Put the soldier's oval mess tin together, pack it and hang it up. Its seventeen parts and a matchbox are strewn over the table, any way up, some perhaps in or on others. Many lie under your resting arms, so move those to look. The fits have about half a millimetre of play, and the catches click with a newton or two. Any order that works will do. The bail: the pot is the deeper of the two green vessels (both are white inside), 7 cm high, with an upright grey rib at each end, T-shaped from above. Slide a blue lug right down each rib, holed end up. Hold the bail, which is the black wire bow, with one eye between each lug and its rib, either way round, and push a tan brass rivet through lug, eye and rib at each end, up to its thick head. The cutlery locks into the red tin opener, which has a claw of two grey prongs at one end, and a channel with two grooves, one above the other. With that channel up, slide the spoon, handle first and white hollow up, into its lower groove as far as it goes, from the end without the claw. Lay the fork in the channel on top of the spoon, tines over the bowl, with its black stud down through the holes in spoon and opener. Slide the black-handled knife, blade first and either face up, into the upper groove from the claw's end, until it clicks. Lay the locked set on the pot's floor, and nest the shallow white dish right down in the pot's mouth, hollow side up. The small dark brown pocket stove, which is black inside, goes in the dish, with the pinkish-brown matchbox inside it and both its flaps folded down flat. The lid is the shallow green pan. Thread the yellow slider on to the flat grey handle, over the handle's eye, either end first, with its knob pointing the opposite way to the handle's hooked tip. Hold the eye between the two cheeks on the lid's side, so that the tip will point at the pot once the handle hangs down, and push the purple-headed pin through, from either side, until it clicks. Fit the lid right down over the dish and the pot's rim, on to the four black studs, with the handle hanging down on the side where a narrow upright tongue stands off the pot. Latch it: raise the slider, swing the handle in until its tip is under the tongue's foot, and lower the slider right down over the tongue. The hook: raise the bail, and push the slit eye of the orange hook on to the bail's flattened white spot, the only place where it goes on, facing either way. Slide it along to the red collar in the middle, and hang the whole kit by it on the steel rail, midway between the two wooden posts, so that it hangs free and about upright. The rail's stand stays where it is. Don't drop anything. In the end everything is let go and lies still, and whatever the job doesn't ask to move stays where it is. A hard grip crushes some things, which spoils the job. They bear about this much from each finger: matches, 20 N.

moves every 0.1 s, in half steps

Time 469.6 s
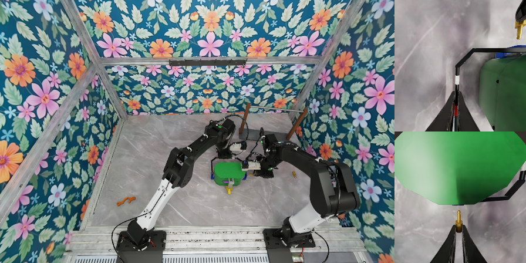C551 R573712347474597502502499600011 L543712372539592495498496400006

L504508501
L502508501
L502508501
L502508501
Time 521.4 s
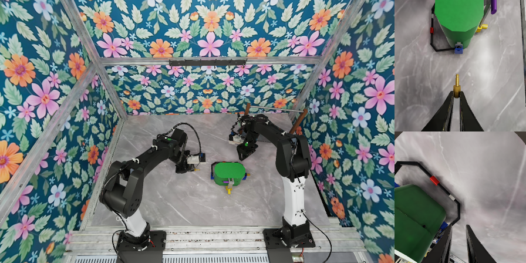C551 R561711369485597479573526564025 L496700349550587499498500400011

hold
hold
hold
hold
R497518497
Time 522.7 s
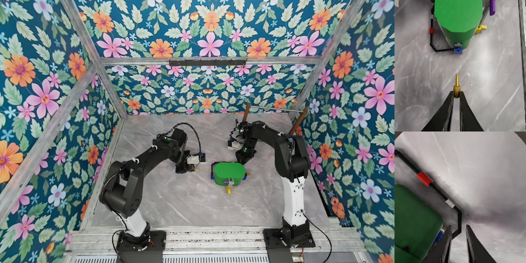C551 R560720366485596477572526565025 L496700349551586498497499400011

R492510508506502501500
R491508506
R493504506
R496500507
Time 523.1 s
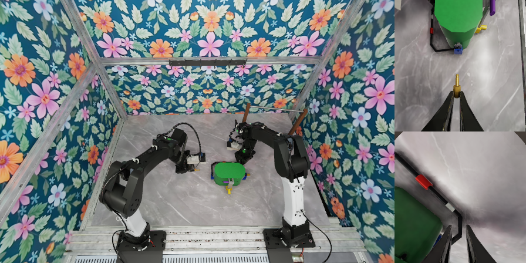C551 R559721366485597478572526565025 L496700349551586498498499400011

R497500507
R497498505
R497498505
R499498504
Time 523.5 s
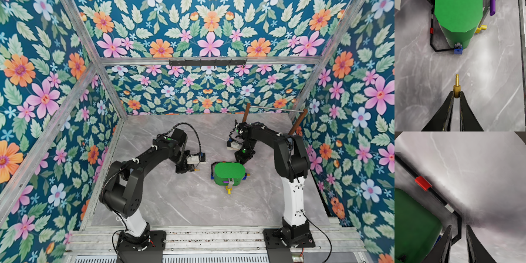C551 R559721366485597479572525565025 L496700349551586498498499400011

R499498504
hold
hold
R500498502500500502475
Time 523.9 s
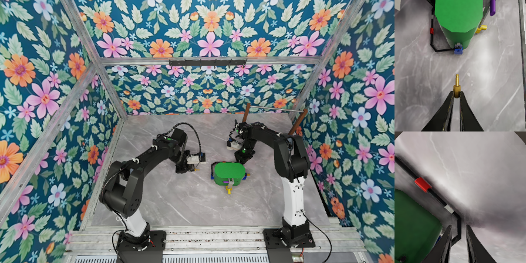C551 R559721367485597479572525564017 L496700349551586498498499400011

R500498502500500502475
R500498500500500500491
hold
R500498500500500502496
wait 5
R499492502509500502495 L512524499
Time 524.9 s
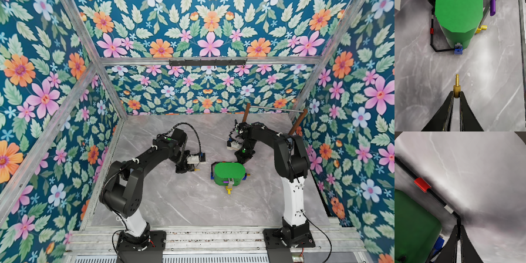C551 R559721367485597480572525564006 L496700349551586499498500400011

R497490505513500503495 L524544496502502500490
R497488507517500504495 L530560495
R497490507513500503495 L524560486
R497488507515500503495 L526550488
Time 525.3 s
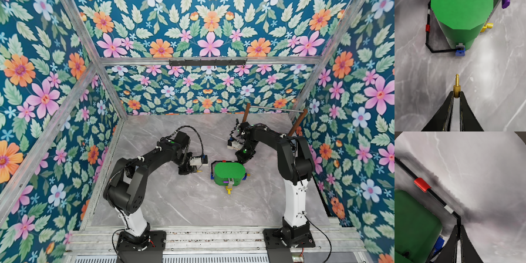C551 R559720367482598486572522566006 L499706350551586500498501400011

R497488507517500502495 L527536492
R499486506517500502495 L528532489
R497488507515500501495 L524532486
R499492504510500500495 L515528484
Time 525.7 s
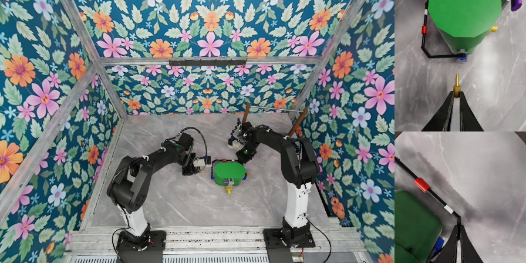C551 R559718368480598493572519567006 L503708351552586501498502400011

R499494504508500498495 L513524485495500503490
R499494504 L514520482495502503490
R501496504 L516520482495502503490
R500496502 L519516483
